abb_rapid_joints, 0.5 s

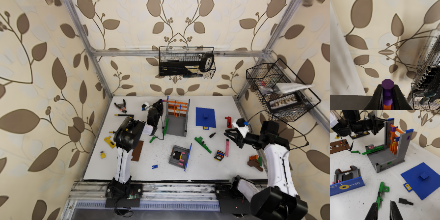R joints -25 59 52 -58 -61 -62, 245 -258 238, 56 71 -44, 78 -62 0, 15. L joints -23 122 61 62 -11 -90, 539 113 166, 98 -21 1, 0 1 100, 15. Camera -127 70 889, 63 1 -78, 1 -100 -1
T_ROB_R: MoveAbsJ [-25.0,59.3,51.8,-57.9,-61.2,-62.2], vmax, fine, tool0;
T_ROB_R: g_MoveTo 15.0;
T_ROB_L: MoveAbsJ [-23.5,122.0,60.7,62.0,-10.6,-89.8], vmax, fine, tool0;
T_ROB_L: g_MoveTo 15.2;

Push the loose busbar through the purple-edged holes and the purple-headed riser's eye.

T_ROB_R: g_MoveTo 14.9;
T_ROB_L: MoveAbsJ [-24.2,122.0,61.2,61.2,-11.1,-89.5], vmax, fine, tool0;
T_ROB_L: g_MoveTo 0.0;
